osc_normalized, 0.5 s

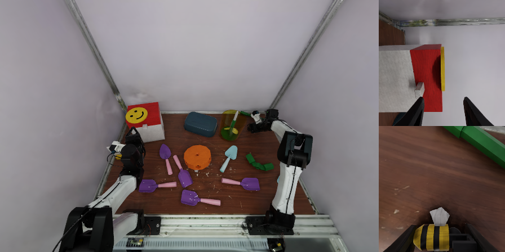R 582 -401 18, 54 14 -83, 25 -97 0, 59. L 381 352 236, 96 29 0, 0 -1 100, 55. Camera -49 63 800, 64 1 -77, 0 -100 -1

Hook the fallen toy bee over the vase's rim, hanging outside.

[-0.449, 0.180, 0.211, 0.205, 0.099, -0.111, 0.60, -0.023, -0.324, 0.010, 0.643, 0.097, -0.293, -0.81]
